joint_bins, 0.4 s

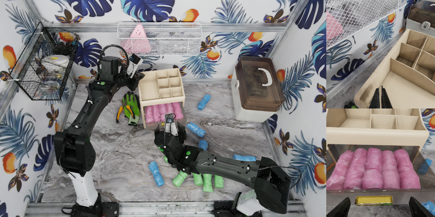R joints 60 90 59 -3 50 24, 317 -9 209, 92 9 -37, 12 -99 5, 82. L joints -12 111 106 -23 31 19, 532 113 296, 63 -64 -44, -73 -69 -4, 5. Camera -86 26 944, 56 -1 -83, -1 -100 1

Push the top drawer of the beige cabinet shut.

109 149 149 137 112 115 223 129 128 128 129 130 128 15
